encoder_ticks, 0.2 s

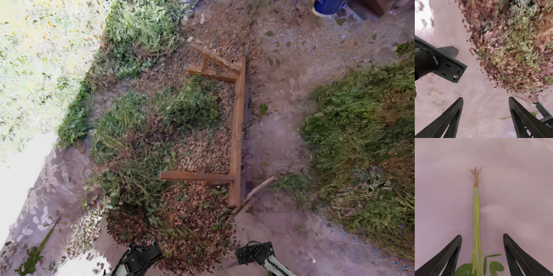R joints -146 139 20 49 42 60, -246 -393 -4, -59 41 -69, 56 83 1, 70. L joints -67 69 55 -77 0 -102, 68 201 258, -1 1 -100, 57 -82 -1, 75. Camera 70 -101 1520, 44 -8 -89, -18 -98 0
392,3631,2277,2607,2528,2734,70,1287,2831,2678,1168,2047,889,75

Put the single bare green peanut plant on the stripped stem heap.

392,3639,2281,2615,2524,2732,70,1287,2831,2678,1168,2047,889,75
